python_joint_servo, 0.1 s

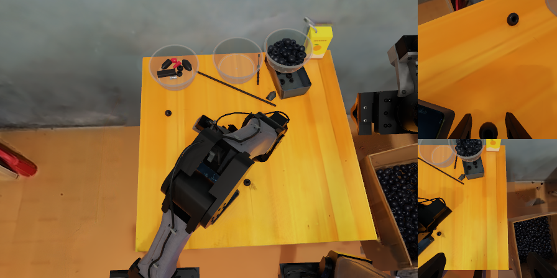R joints -14 76 99 -84 -7 -13, 274 -248 320, 50 0 -87, 0 -100 0, 92. L joints -41 126 82 -58 -45 -107, 344 62 17, 35 64 -68, 87 -49 -1, 39. Camera 8 59 834, 40 0 -92, -4 -100 -2
right.servo_j([-0.246, 1.320, 1.736, -1.464, -0.114, -0.220])
right.gripper.move(0.092)
left.servo_j([-0.719, 2.196, 1.430, -1.020, -0.781, -1.876])
left.gripper.move(0.039)

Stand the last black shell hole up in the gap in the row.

left.servo_j([-0.716, 2.002, 1.367, -1.015, -0.781, -1.871])
left.gripper.move(0.040)
